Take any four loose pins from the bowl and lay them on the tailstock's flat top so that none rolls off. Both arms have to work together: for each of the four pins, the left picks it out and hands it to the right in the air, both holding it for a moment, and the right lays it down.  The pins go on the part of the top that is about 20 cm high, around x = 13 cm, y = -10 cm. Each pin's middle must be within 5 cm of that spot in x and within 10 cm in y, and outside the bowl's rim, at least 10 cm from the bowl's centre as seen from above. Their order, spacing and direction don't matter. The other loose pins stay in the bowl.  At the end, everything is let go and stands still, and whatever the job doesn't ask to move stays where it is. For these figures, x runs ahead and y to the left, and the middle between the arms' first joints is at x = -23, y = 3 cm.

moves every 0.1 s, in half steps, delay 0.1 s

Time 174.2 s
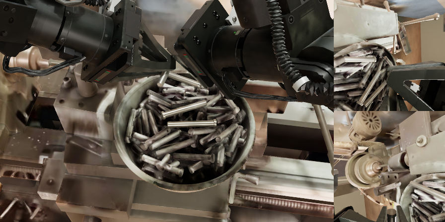C556 R497601337443559557558578477011 L496600329580559510559422481014

R496500500
R495498502
R493498501
R493498501 L499498502
R493498501 L499496502
R496496503 L491492500
R499494502 L483488498
R503492504 L475482496
R506488506 L467476489502502501500
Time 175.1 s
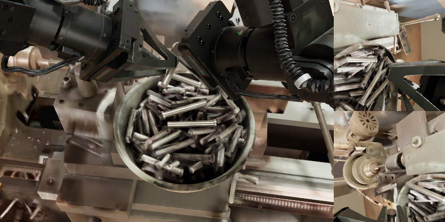C556 R498602337444561556559577476011 L495600330580559510559422481019

R514486512503496495490 L467472480508508507500
R522486519506494489490 L467470473514512512500
R530492525504488475490 L475474471523520521500
R535504528501480464490 L478488472528522529500
R546516532500476454490 L484506475533524536500
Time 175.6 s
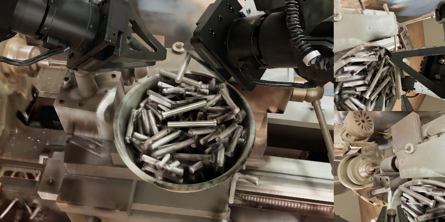C556 R503601340446565553565572477011 L492596330579560511560426470019

R558528531499472452490 L489530478532524542500
R566536529496470448490 L493546480531524548500
R570536531497468446490 L493552487532522549500
R570536531495466445490 L491548488534522550500
R570536531495466445490 L490544490535522549500
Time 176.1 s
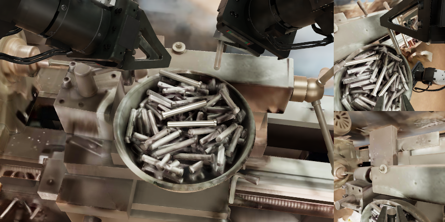C556 R516606349461581543587548487011 L494596326569571515564450442019

R571536529496468444490 L490540493535522549500
R571536529496470444490 L488540493535520549500
R554526518498478453490 L484536496527514539500
R551522516498480453490 L484534496527514539500
R549522515498478449490 L485532499528514540500
